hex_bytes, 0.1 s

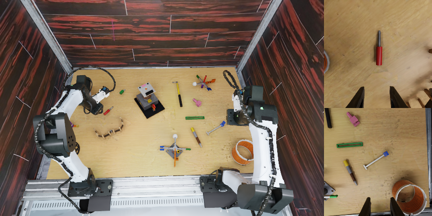R 321 708 357, 2 93 37, 100 0 -4, 26. L -331 853 479, 10 98 19, 81 3 -59, 38. Camera 936, 1 86 50, 100 -1 0

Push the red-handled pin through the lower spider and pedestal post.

800800800800800800B8E8017FB80280780480A95C
